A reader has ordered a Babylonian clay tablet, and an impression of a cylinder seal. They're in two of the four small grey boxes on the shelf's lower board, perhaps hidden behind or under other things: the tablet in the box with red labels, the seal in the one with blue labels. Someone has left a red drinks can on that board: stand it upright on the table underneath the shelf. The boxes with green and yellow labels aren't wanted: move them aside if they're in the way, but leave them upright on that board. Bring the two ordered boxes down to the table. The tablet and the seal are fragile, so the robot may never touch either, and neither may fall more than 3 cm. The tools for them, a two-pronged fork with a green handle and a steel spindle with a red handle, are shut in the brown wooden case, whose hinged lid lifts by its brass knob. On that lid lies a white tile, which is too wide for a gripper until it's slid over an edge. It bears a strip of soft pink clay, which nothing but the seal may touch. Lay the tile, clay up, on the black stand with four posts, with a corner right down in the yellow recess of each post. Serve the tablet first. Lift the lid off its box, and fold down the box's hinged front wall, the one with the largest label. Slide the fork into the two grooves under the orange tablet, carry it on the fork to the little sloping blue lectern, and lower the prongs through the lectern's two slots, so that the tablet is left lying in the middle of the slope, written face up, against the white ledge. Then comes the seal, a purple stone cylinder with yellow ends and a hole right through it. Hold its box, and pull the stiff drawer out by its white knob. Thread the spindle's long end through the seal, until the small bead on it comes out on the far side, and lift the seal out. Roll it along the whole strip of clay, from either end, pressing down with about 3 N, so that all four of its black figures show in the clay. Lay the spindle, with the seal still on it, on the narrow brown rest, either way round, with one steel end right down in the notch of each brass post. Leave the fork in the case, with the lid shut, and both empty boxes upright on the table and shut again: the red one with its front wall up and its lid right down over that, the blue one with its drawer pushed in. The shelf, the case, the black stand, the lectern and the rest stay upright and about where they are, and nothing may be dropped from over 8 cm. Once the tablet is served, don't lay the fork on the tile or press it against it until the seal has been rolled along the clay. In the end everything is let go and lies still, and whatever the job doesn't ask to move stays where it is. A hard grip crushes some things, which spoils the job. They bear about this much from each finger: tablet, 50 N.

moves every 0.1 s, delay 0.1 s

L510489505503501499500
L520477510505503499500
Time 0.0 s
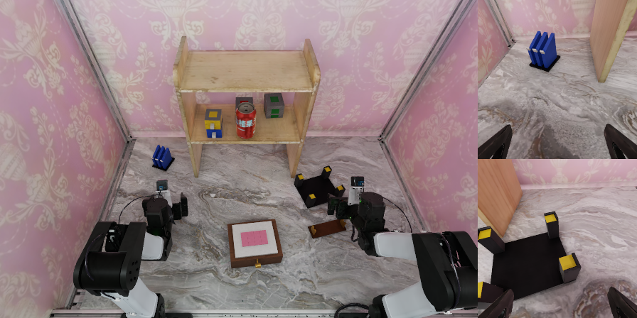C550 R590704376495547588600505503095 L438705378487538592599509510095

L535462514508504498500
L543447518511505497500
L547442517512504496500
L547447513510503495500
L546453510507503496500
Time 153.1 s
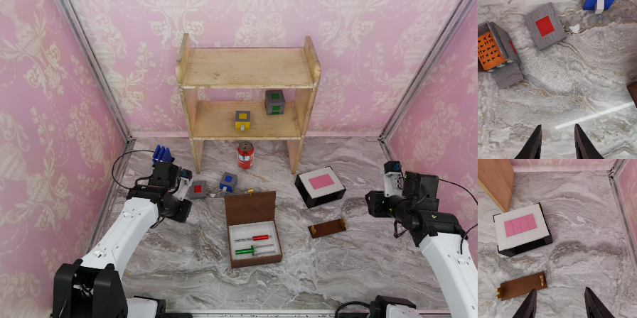C550 R601674356500571570600502498049 L457692353511593535592504461034

L537480472496523502500
L525487480497516502500
L522492480496515502500
L524493480496516503500
L531493479496520503500
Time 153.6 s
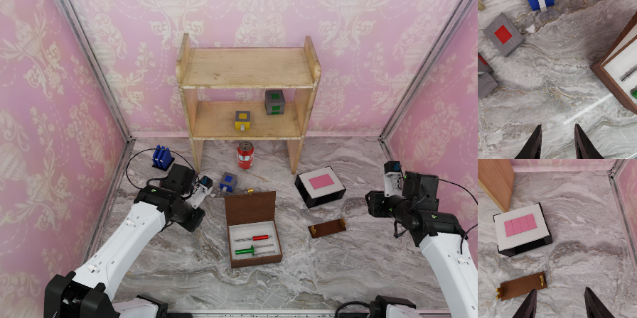C550 R601674356500571570600502498049 L468687346517594531581505441034

L533492480496521503500
L532495481496521503500
L532498482496521503500
L532503484495521504500
L532505485495521504500
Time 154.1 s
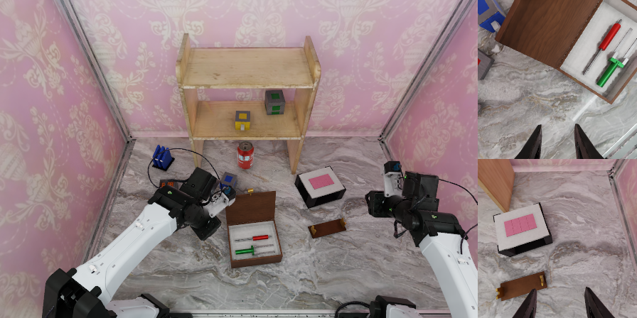C550 R601674356500571570600502498049 L481685339522594524561506421034

L534505486495522504500
L536505486495523504500
L536506485495524504500
L534508485495523504500
L523507487495517504500
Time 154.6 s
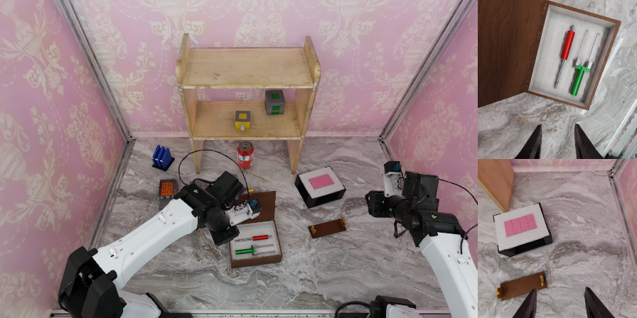C550 R601674356500571570600502498049 L495686334524596514536505407034

L518510488495514504500
L515511490495512504500
L515512489495512504500
L514511491496510503500
L511510494497508502500
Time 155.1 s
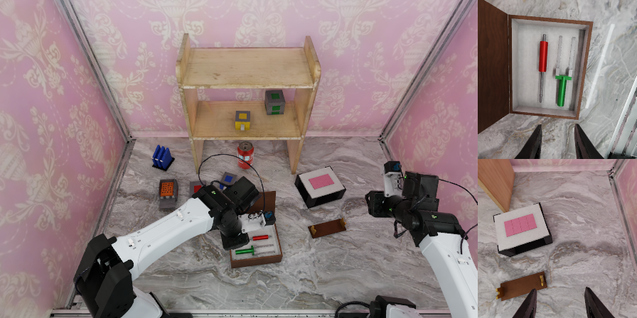C550 R601674356500571570600502498049 L502690330522597506519502402034

L509509497497506502500
L509511498497504502500
L508512498497504502500
L509512498498503501500
L508512498498503501500
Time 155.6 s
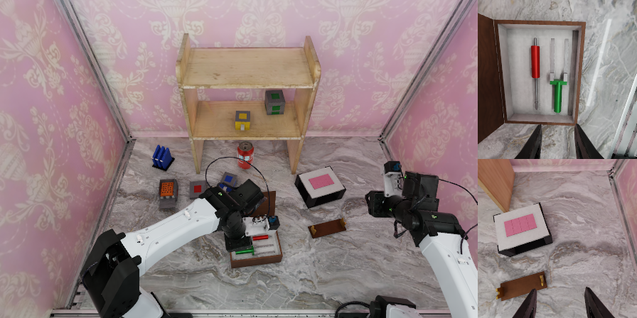C550 R601674356500571570600502498049 L504692330522597505515502401034

L506512497497503502500
L503512496496502502500
L502511495496502503500
L501510495497502502500
L501510495497502503500
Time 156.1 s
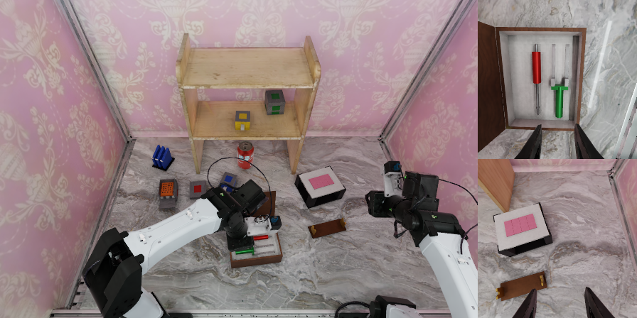C550 R601674356500571570600502498049 L505693330523597506514503401034

L501509495497502503500
L501508496497501502500
L500505497
L499501498
L499501498
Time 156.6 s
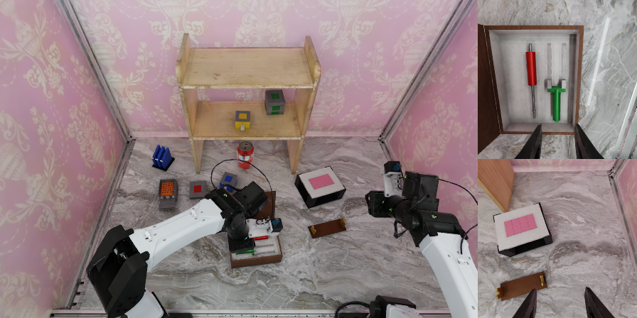C550 R601674356500571570600502498049 L506695329522598503512501401034

L499501498
L499501499
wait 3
L500505500499500501492
L501509501499500501492
L502513502
L504514503
L506514505
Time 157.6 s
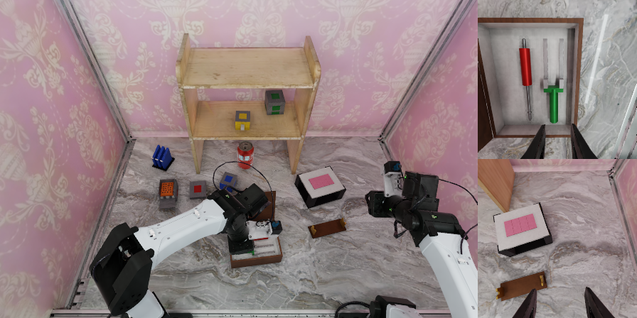C550 R601674356500571570600502498049 L505698329519598501512498401027

L508514506502499498500
L509514507503499497500
L509513507503499497500
L508513507503499497500
L508513507502499498500
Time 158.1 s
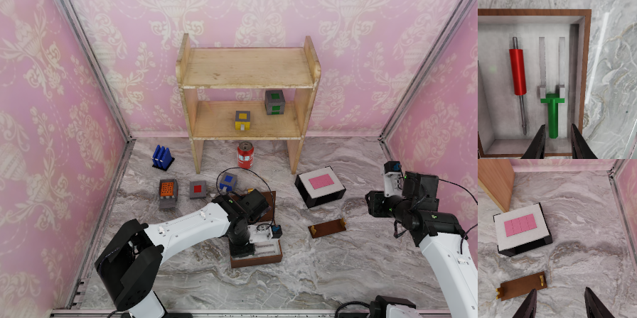C550 R601674356500571570600502498049 L506705329519598501512498401027

L507509506502499498500
L506508506502499498500
L505506505502499498500
L504507505502499498500
L504506505502499498500
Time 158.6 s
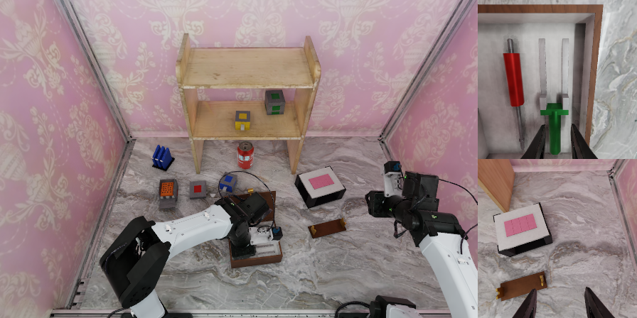C550 R601674356500571570600502498049 L507709329520598501512498401027

L504507504
L504507505502499498500
L504507505
L504505505
L504502505
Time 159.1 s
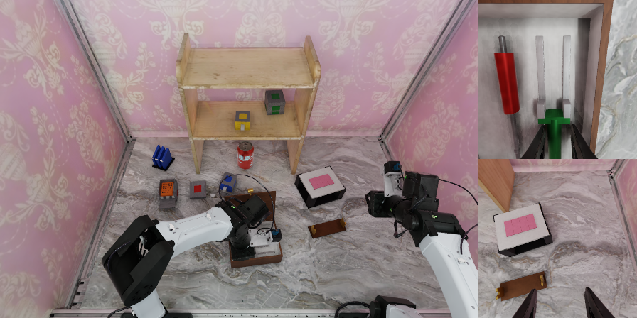C550 R601674356500571570600502498049 L506712329520598501512499401026

L504500504
L504500504
L504500505
L504500505
L504500505
L504500504
L504500504502499498480
L504500504502499498480
L503500503501499499492
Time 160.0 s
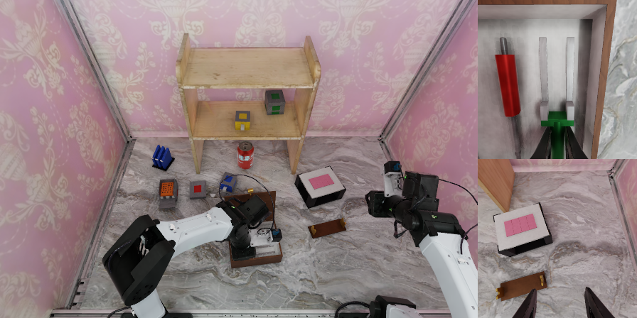C550 R601674356500571570600502498049 L507712330520598501512499401012

L503500503501499499495
L503500503501499499495
L503500503501499499495
L503500503
L503500503
L503495503
L503490503
L502483503
L502475503
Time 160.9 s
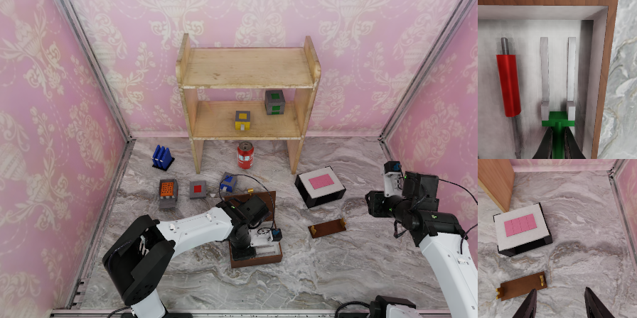C550 R601674356500571570600502498049 L507712330520598502512499401012

L501470502
L499467500
L497473498
L496478498
L496483498
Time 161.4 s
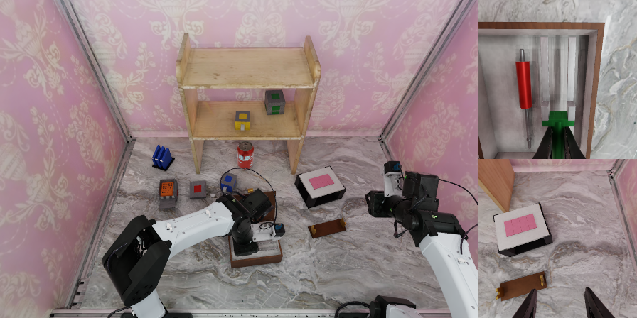C550 R601674356500571570600502498049 L508706331520598501513499401012

L498485499
L499484500
L499484501
L500486501502500498490
L500491501
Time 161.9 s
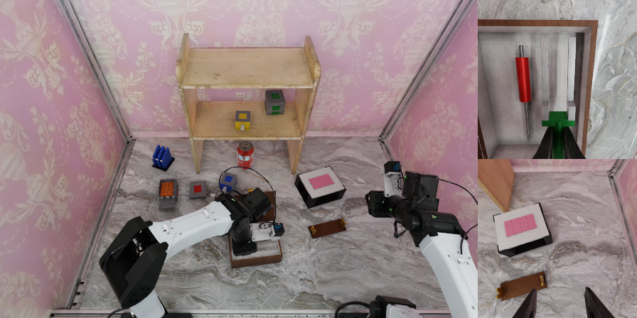C550 R601674356500571570600502498049 L508704330520598502513499401012

L499497500
hold
hold
hold
hold
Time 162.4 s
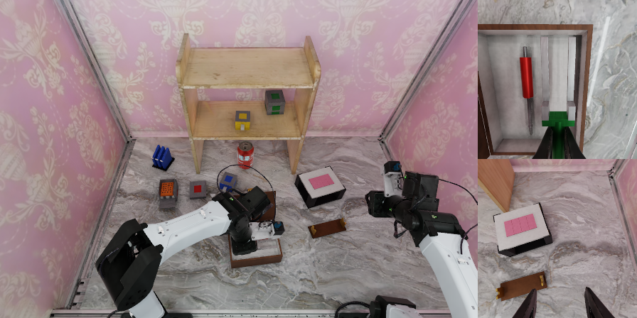C550 R601674356500571570600502498049 L507702330521598502513499401012

L494500500500496500490
L487499498500492500490
L479498496500487500490
L471499494500484500490
L467501496500481501490
L466503497499480502490
L466504498499480502490
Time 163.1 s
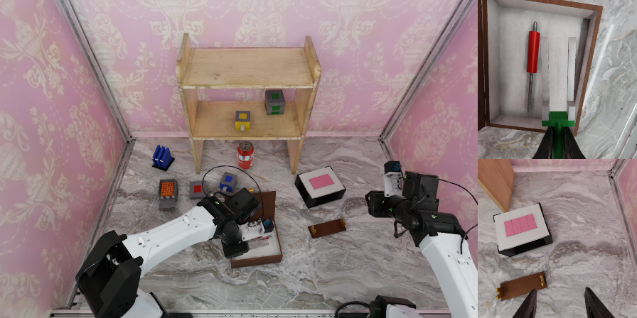C550 R601674356500571570600502498049 L499699329522597507530500405012

L465505499498480502490
L464506499498479502490
L464507500498479502490
L464508500498479503490
L464509501498479503490
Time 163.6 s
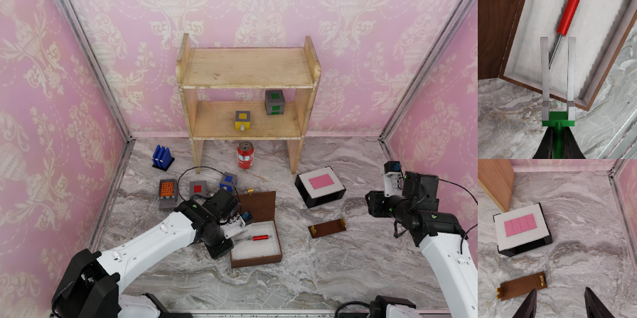C550 R601674356500571570600502498049 L486699329521597512553499415012

L464509503498480503490
L465510503498480502490
L466511505499481502490
L467511505499481502490
L466511508500480502490
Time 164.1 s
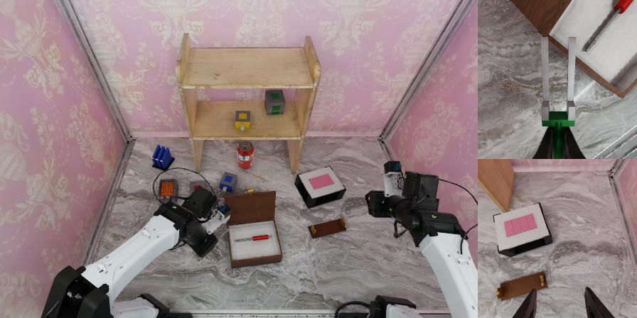C550 R601674356500571570600502498049 L473700332516597516573499432012

L464511511500479501490
L462512513500478501490
L461512515501477501490
L461514516501477501490
L461515518501477501490
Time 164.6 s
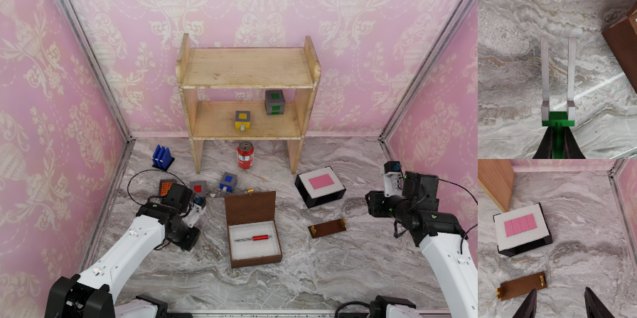C550 R601674356500571570600502498049 L459702337511597520590498457012

L461518520500478501490
L462521522499478501490
L473518516499485501490
L474517519500485501490
L474516523501485501490
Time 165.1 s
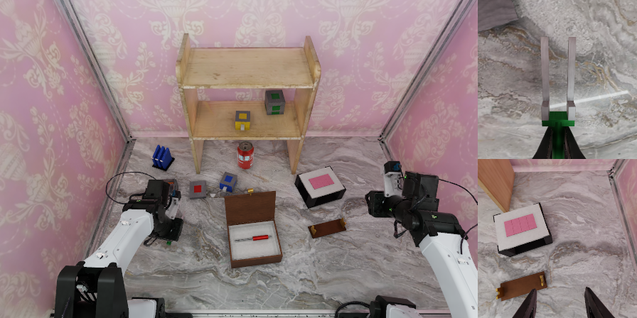C550 R601674356500571570600502498049 L446707343506598521598499481012

L477514520501487501490
L478512521501487501490
L480509521502488501490
L482509519501489501490
L485510517501491501490
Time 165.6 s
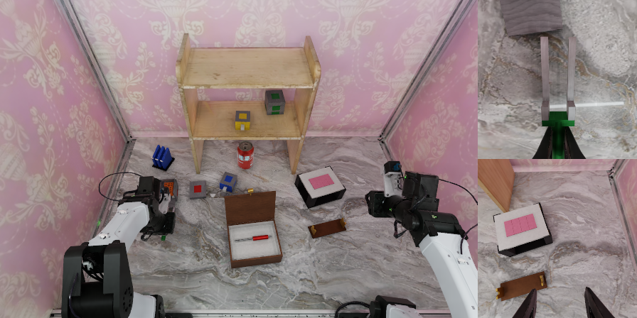C550 R601674356500571570600502498049 L439711349503598521600498496012

L489509516500493501490
L490508516500493501490
L490508515500494502490
L491507510500495502490
L493507509500496502490
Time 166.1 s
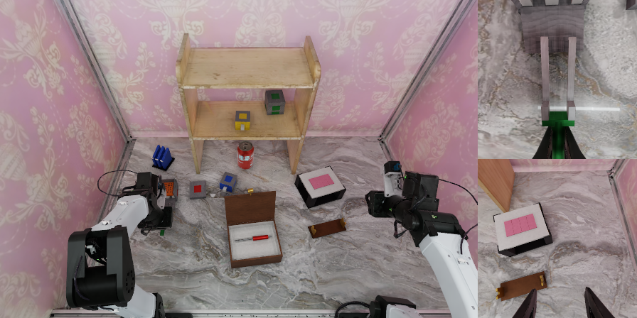C550 R601674356500571570600502498049 L436713354502598521600498504012

L495507510500497502490
L496507512500497501490
L497507512
L497506509
L498505506
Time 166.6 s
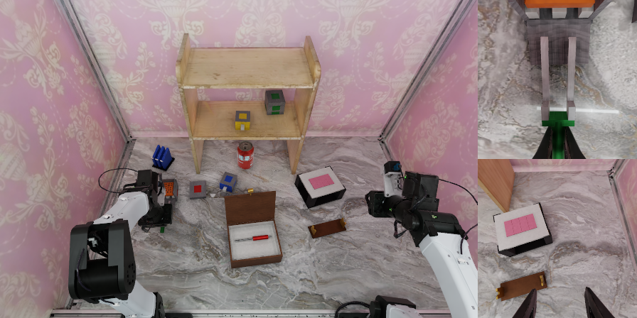C550 R601674356500571570600502498049 L435714357501598521600498506012

L497505504
L497505503
L497505503
L497505503
L497505503
L498503502
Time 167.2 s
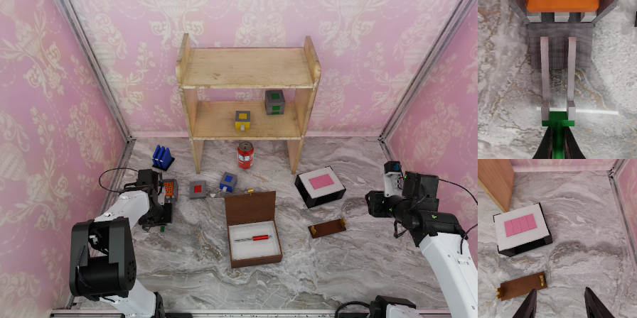C550 R601674356500571570600502498049 L435715357501598520600498507012

L499501502
hold
hold
hold
hold
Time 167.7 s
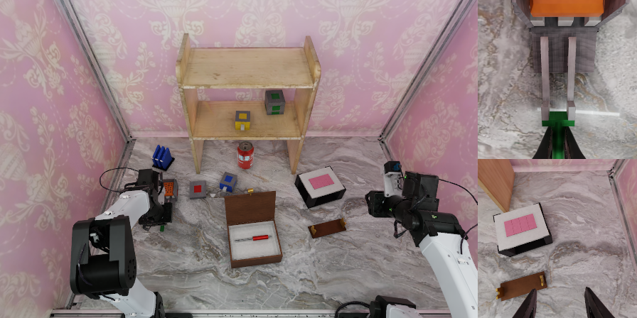C550 R601674356500571570600502498049 L435715358500598521600499507012

hold
L501501500
L502500501
L502500502
L503500503
L503500503
L504501503
L503500503
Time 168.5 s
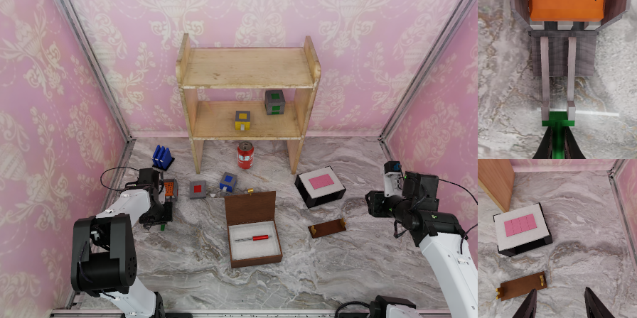C550 R601674356500571570600502498049 L435715359500598521600499508012

L503500501
L502500501
L502500500
L502500500
L502500500
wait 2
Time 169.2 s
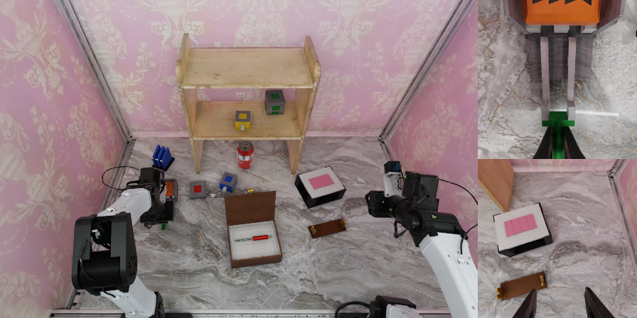C550 R601674356500571570600502498049 L436715359500598521600499508012

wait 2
L501500501
L501500502500500501490
L501500504
L500500504
L499500504
L499500504
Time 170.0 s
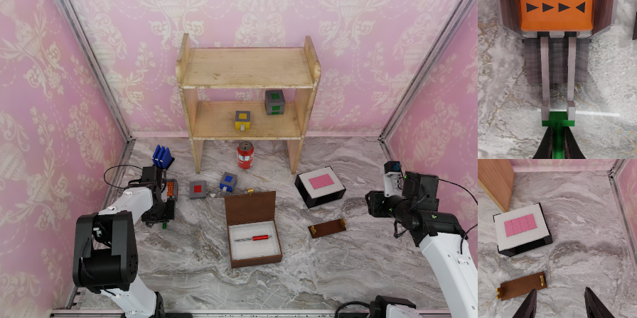C550 R601674356500571570600502498049 L436715361499598521600499507012

L499500504
L499500504
L499500502
hold
hold
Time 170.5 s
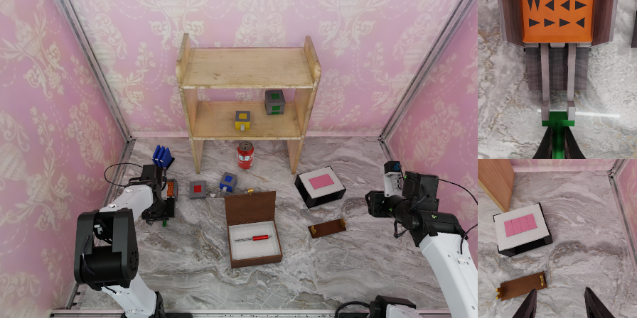C550 R601674356500571570600502498049 L436715362499598521600499507012

hold
L499501503
L499501506
L499500510
L499500511
L499500511
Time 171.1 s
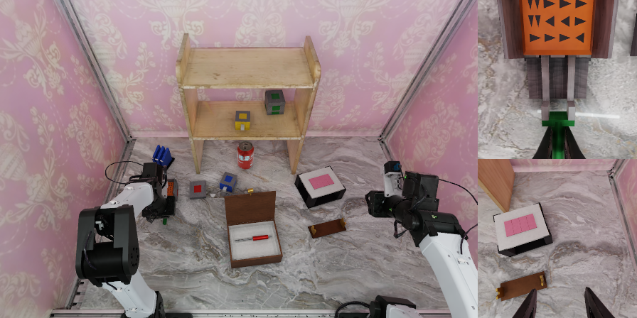C550 R601674356500571570600502498049 L436715366499598522600499507012

L499501510
L499501509
L499501509
L499500505
L500501504
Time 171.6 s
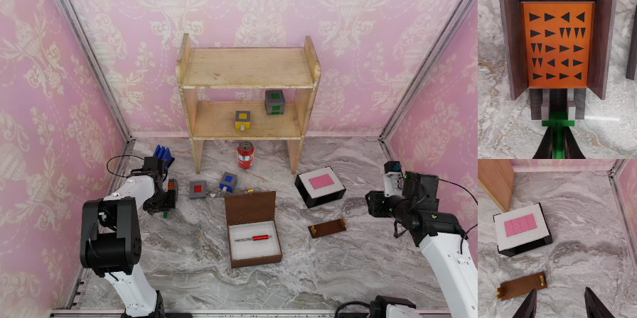C550 R601674356500571570600502498049 L435715371499598522600499507012

L500501503
L499501504
L499501505
L500501505
L500502503
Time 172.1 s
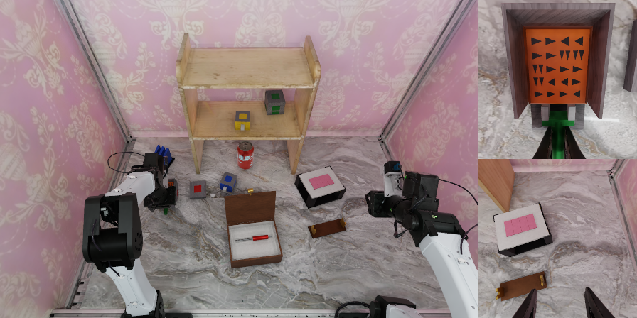C550 R601674356500571570600502498049 L435715375499598522600499507012

L500502499
L500502497
L500501497
L500501498
L500501497
L500501498
hold
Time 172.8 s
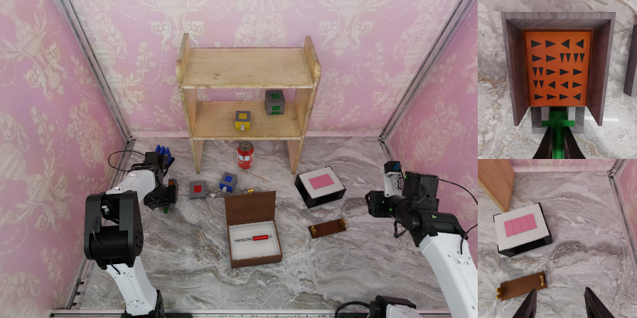C550 R601674356500571570600502498049 L435715375499598521600500507012

hold
hold
L500497500504500500490
L500493500509500501490
L500487500514500501490
L500477501518500501490
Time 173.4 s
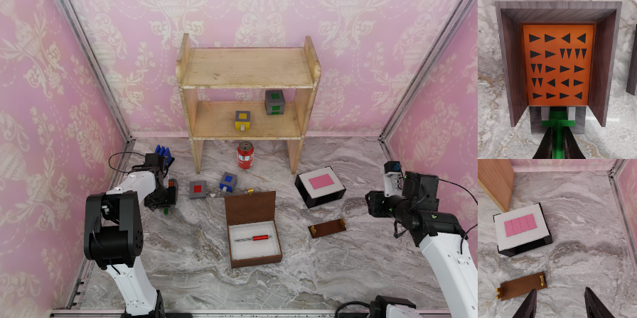C550 R601674356500571570600502498049 L435716373499597523600500507012

L500470505519500501490
L499469508519500501490
L499477509515500501490
L500484507511500501490
L500490506507500500490
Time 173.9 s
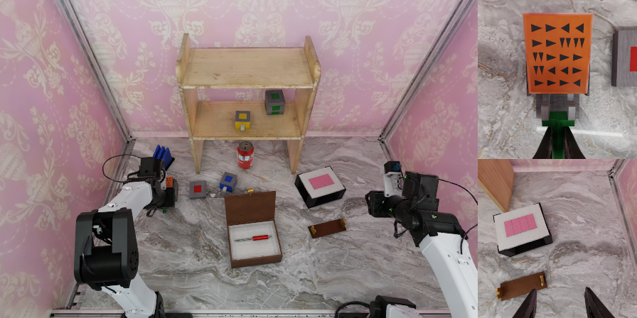C550 R601674356500571570600502498049 L435709373498593537600500507012

L500492504506500500490
L500492504506500500490
L500492504506500500490
L500492504505500500490
L500493504504500500490
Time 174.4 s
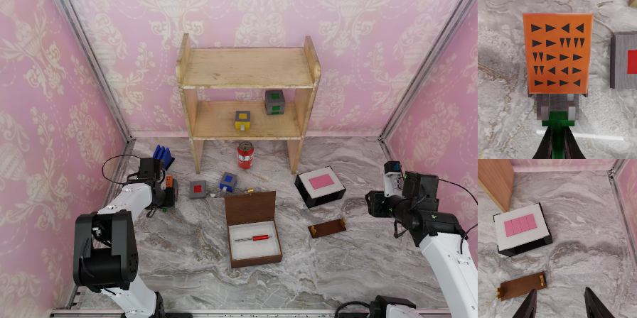C550 R601674356500571570600502498049 L435708374497592540600500507012

L500496503
hold
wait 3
L495493506502503500490
L490484513504505500490
L483475520506509501490
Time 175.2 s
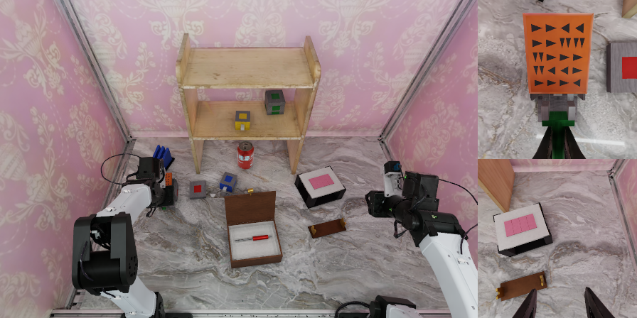C550 R601674356500571570600502498049 L434707375498591542600499507012

L476467526508512501490
L473469528508517501490
L472477525506520501490
L483491517502518500490
L484504517501520499490
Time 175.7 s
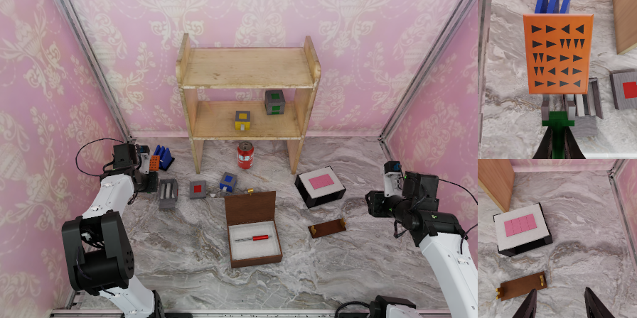C550 R601674356500571570600502498049 L421693385501584555600501495012

L482511519501522499490
L486510518502518499490
L484516518503517499490
L487519517504518499490
L487519520505517499490
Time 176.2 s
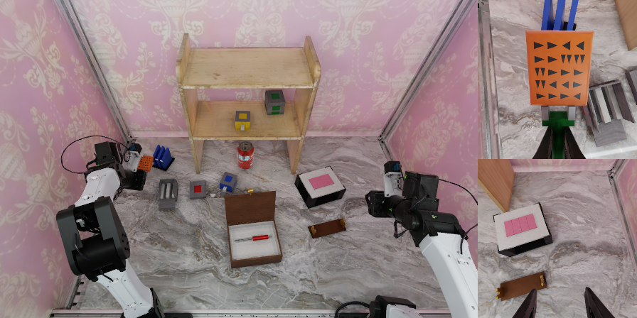C550 R601674356500571570600502498049 L414697389510583554598501480012

L489520519504515498490
L492516517504513498490
L495512517504512498490
L497511515504511498490
L498510512503509498490
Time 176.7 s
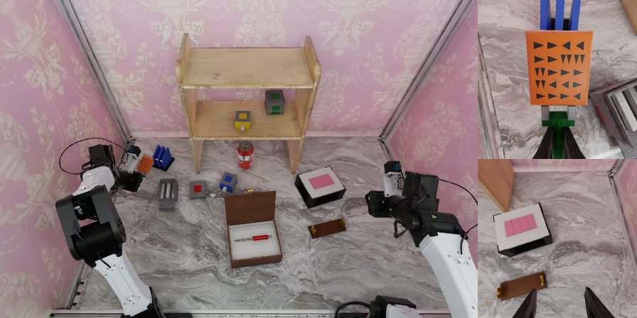C550 R601674356500571570600502498049 L409705394518582554594500467012

L500508512503507498490
L502507514502506498490
L503506515502505498490
L504506516502505498490
L504506512502504498490
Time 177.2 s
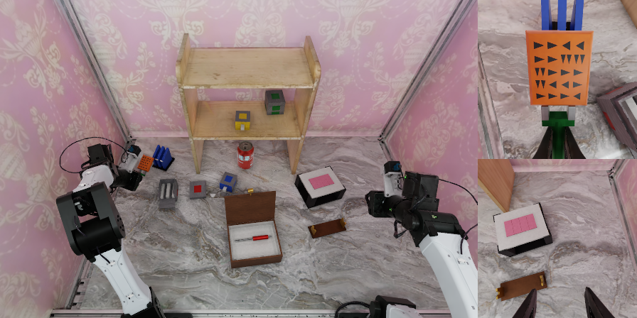C550 R601674356500571570600502498049 L408706397520581555594501465012

L504506509501504498490
L504505508501504498490
L504505507501504498490
L505505507501504498490
L505506506501504498490
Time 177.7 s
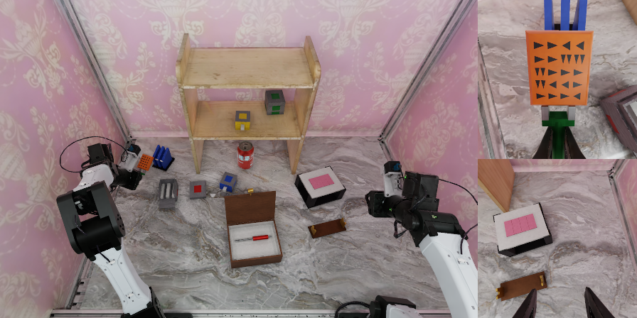C550 R601674356500571570600502498049 L407706398520581555593501464012

L505505505500503498490
L504503503
L503500502
L502499500
hold
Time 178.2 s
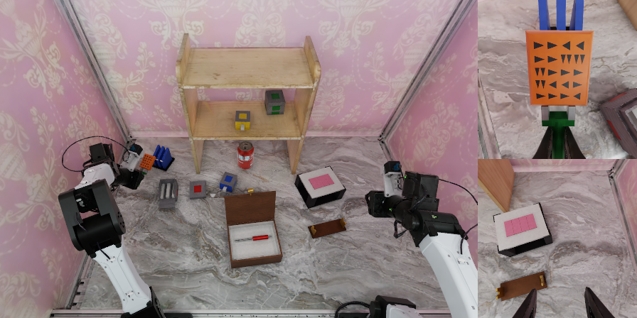C550 R601674356500571570600502498049 L409707400523580555592500462012

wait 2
L502500503
L504500506
L506499512
L508501515
L509502517
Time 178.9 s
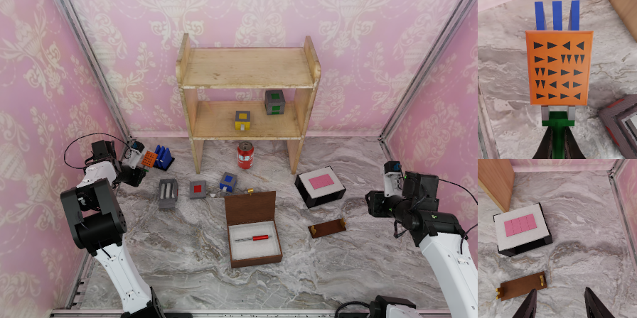C550 R601674356500571570600502498049 L411706404524579556591501459012

L509503518498497499490
L504504511497496500490
L502504510497495500490
L500504508497495500490
L500504510497495500490
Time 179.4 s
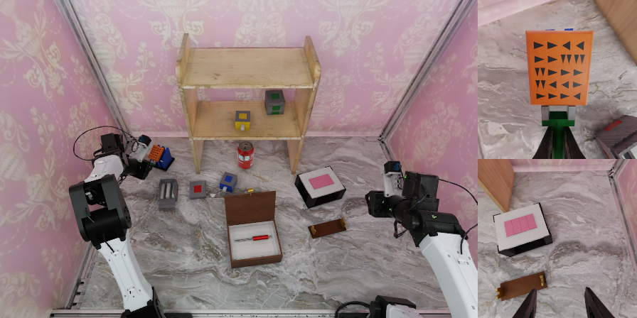C550 R601674356500571570600502498049 L415705410525579556591500459012

L499505506497496501490
L499506505497496501490
L498507504497496501490
L498507505498496501490
L498507505498496501490
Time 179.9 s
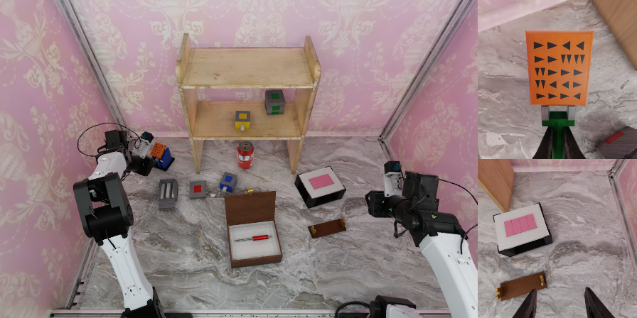C550 R601674356500571570600502498049 L417706414525579556591500459012

L498508504498496501490
L497508505498496501490
L495507504499497501490
L495505503499497501490
L494503501499497501490
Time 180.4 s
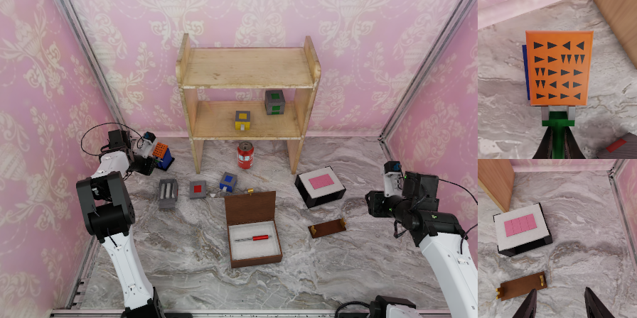C550 R601674356500571570600502498049 L417708415525579555591499459012

L494502501499497501490
L494502501499497501490
L495503500499497501490
L495504499499497501490
L496503499499497501490
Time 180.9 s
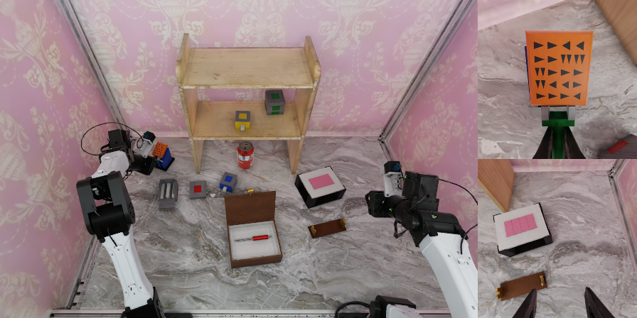C550 R601674356500571570600502498049 L417708415525579555592499460012

L497503499
L498502499
L499502499
hold
hold
